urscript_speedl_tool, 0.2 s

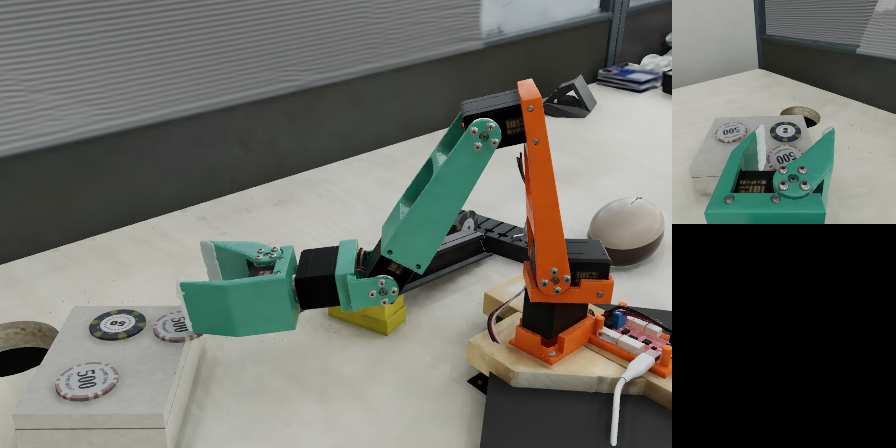R -98 278 496, -98 16 7, 7 -1 100, 45. Camera 352, 0 42 91, 100 1 0

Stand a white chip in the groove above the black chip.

speedl(in_tool([0.001, -0.002, 0.003, 0.01, 0.02, 0.02]), a=5)
rq_move(123)
